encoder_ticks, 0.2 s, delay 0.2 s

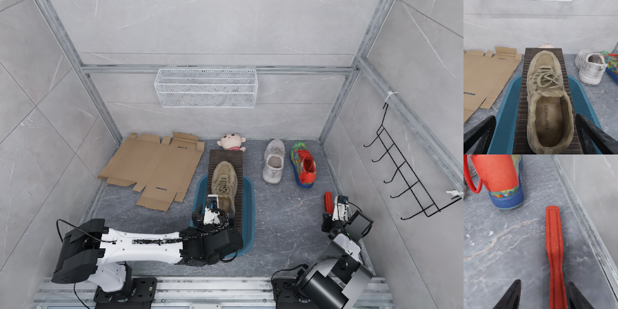R joints -46 68 20 3 -26 -23, 251 -460 71, 75 -15 -64, -21 -98 -1, 47. L joints -80 91 58 -20 -69 -52, 222 -1 200, 96 -3 -29, -3 -100 2, 94. Camera -129 -52 899, 65 -1 -76, 0 -100 1
1522,2822,2273,2078,1747,1783,47,1139,3086,2703,1824,1261,1454,94

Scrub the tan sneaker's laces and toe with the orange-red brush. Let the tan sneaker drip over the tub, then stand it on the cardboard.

1498,2852,2286,2099,1722,1766,40,1124,3134,2743,1818,1225,1451,94
